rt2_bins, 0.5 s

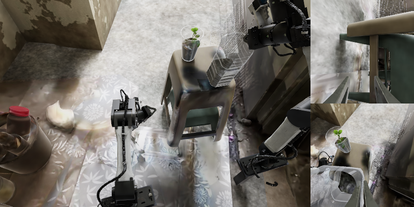R 324 -231 768, 72 5 -69, 6 -100 -1, 6. L 475 74 172, 34 -82 -46, -10 -52 85, 42. Camera -163 238 1264, 53 -15 -84, -27 -96 0

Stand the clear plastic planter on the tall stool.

0 128 128 127 128 127 127 255 128 128 128 128 128 128 140
